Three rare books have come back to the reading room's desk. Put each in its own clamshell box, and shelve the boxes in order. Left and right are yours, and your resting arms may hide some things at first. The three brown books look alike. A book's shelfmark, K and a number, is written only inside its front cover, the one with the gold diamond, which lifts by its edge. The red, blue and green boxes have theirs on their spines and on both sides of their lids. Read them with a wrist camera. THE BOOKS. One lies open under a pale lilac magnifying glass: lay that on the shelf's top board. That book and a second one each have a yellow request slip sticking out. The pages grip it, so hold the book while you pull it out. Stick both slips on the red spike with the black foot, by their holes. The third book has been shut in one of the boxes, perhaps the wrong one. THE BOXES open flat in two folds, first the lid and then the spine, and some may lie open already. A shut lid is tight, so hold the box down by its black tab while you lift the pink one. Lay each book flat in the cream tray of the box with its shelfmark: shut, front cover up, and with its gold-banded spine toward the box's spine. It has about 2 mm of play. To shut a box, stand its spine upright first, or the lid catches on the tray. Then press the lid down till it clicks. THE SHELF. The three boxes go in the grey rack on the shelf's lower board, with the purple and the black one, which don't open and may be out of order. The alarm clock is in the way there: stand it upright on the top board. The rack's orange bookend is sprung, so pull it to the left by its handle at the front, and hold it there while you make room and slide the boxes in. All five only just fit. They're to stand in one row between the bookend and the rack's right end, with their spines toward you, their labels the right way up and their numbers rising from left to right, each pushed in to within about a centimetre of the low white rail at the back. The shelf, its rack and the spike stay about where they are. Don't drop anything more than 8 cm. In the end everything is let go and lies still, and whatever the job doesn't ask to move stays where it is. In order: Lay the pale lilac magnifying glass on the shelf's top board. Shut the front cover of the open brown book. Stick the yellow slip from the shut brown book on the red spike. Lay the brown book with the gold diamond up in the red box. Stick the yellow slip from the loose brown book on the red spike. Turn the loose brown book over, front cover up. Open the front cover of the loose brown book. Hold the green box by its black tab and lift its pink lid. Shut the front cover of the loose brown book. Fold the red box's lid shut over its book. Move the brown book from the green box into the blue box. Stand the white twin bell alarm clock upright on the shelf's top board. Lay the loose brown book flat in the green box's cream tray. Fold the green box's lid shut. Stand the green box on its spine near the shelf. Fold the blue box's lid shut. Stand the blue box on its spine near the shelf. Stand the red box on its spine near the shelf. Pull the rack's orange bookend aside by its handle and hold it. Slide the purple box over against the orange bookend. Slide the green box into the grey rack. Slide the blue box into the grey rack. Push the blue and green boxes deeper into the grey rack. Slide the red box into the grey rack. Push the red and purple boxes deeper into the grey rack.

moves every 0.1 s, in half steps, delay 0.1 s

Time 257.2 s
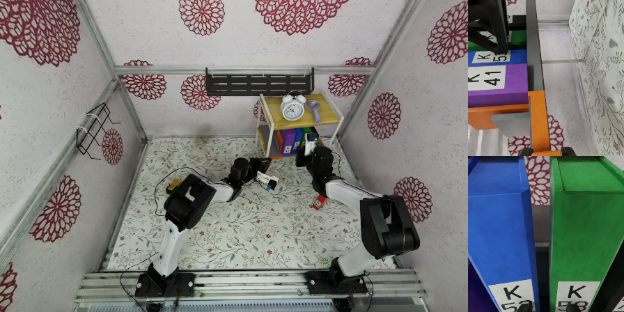C550 R578670399494528596600498507028 L541679389577509563491600497018

R498506498
R500506498
R502504498
hold
hold
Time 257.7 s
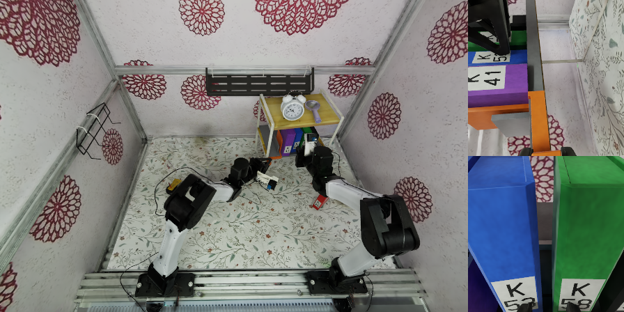C550 R577671399492530595600498509028 L541679389577509563491600497018

hold
R506500477498502500500 L500504498
R510500453496504499500 L500504498
R518498432496508499500 L500504500
R524490419500512502500 L500506500498498502490
R533498402499528504505 L516508503
R540514385499542506505 L532508505
R542534359495556505510 L550508504
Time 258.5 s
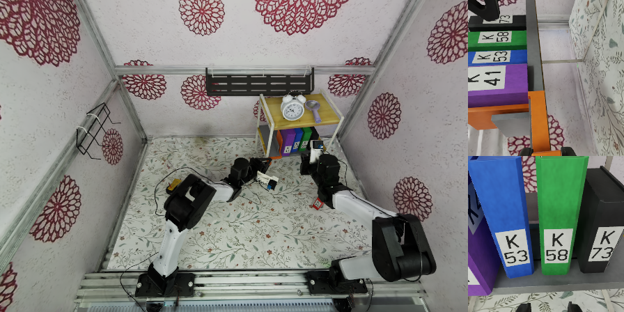C550 R581671383500531595600499500032 L542679389577510563490599497018

R549542344495564505507 L562508506
R559546333497572506510 L564508507
R570548329499578506507 L562508504
R566548337504576511509 L546508502500502498490
R563544344510574512505 L533506499
